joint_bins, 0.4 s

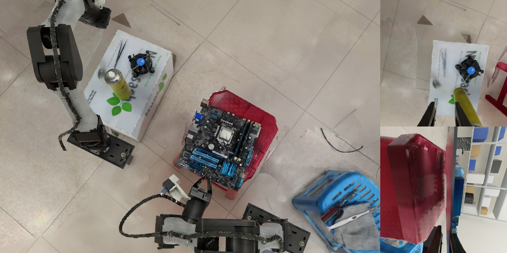R joints 113 121 60 -78 64 52, 53 -50 524, 96 6 -29, 28 1 96, 10. L joints 29 112 79 -42 6 21, 372 498 505, 27 2 -96, 13 -99 1, 26. Camera -23 -29 1552, 18 9 -98, 44 -90 0

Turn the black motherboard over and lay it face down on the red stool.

125 116 126 132 126 114 0 128 128 128 128 128 128 70
